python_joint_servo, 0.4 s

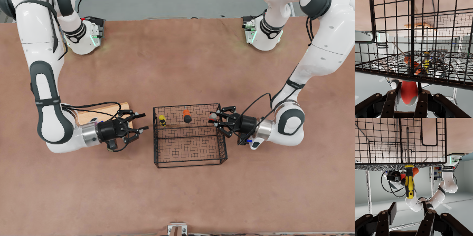R joints 28 41 -19 -95 95 83 47, 567 -110 245, -27 96 -7, -96 -27 3, 52. L joints 4 44 -15 -102 -79 92 -38, 540 161 206, -23 -97 4, 97 -23 -1, 34. Camera 858 30 1040, -36 -1 -93, 1 100 -2
right.servo_j([0.493, 0.720, -0.328, -1.665, 1.660, 1.440, 0.816])
right.gripper.move(0.052)
left.servo_j([0.065, 0.763, -0.264, -1.777, -1.379, 1.610, -0.657])
left.gripper.move(0.034)

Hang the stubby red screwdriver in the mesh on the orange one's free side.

left.servo_j([0.055, 0.814, -0.254, -1.740, -1.356, 1.604, -0.626])
left.gripper.move(0.000)
